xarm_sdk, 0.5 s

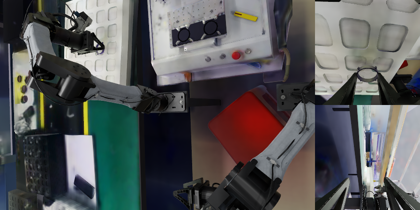R -319 165 49, -2 100 -1, -1 1 100, 76. L 227 464 149, -4 -4 -100, 1 -100 4, 46. Camera -16 -183 739, 1 54 -84, -3 -84 -54
right.set_servo_cartesian([-319.0, 164.9, 48.6, 90.4, 0.8, -179.0])
right.set_gripper_position(703)
left.set_servo_cartesian([227.4, 464.2, 149.1, 177.7, 2.4, 0.6])
left.set_gripper_position(426)

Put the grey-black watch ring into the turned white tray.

right.set_servo_cartesian([-319.0, 164.9, 48.5, 90.5, 0.8, -179.0])
right.set_gripper_position(698)
left.set_servo_cartesian([231.1, 494.6, 154.4, 179.1, 1.1, -5.8])
left.set_gripper_position(331)
